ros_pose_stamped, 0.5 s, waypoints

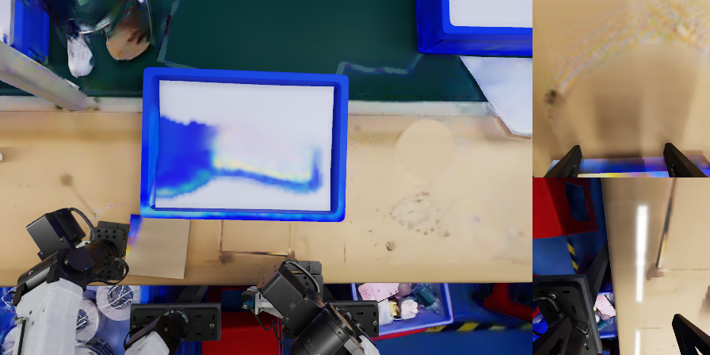R 101 -88 90, -3 -1 -100, 100 -4 -3, 95. L 182 317 14, 1 4 -100, 99 -11 0, 75. Camera 302 4 723, 6 -4 -100, 0 -100 4
right_pose: {position: {x: 0.1007, y: -0.0876, z: 0.0905}, orientation: {x: -0.721, y: -0.692, z: 0.014, w: 0.010}}
right_gripper: {position: 0.0946}
left_pose: {position: {x: 0.1821, y: 0.3173, z: 0.0138}, orientation: {x: -0.746, y: -0.665, z: -0.016, w: 0.012}}
left_gripper: {position: 0.0754}

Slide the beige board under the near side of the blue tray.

right_pose: {position: {x: 0.1002, y: -0.0875, z: 0.0908}, orientation: {x: -0.724, y: -0.690, z: 0.012, w: 0.010}}
left_pose: {position: {x: 0.1640, y: 0.2424, z: 0.0153}, orientation: {x: -0.720, y: -0.694, z: 0.006, w: 0.001}}
left_gripper: {position: 0.0763}
